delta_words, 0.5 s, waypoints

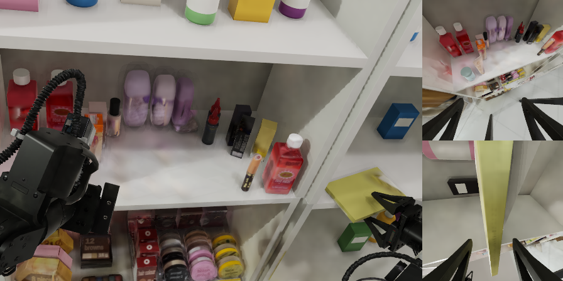R 521 697 647, -57 23 79, 11 97 -21, 65. L -92 524 442, 13 58 80, 99 0 -16, 94. Camera 703, 14 66 74, 98 -21 0

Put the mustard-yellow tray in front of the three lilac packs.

R up 3 tipaway 1 tipright 1 close 1 L right 0
